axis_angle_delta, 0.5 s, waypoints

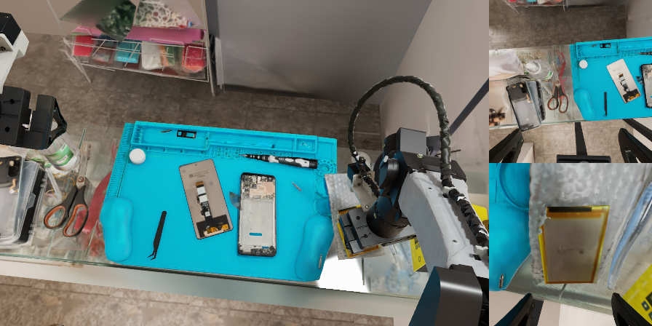R 298 -233 54, -1 0 -100, 43 -90 -1, 75. L 279 282 307, 45 2 -89, 3 -100 -1, 93. Camera 38 -59 753, 46 9 -88, 19 -98 0

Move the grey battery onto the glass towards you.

right position: 0.1 0.2 -3.3; rotation: 0.08 0.50 -0.86 0.5; gripper: 7.5
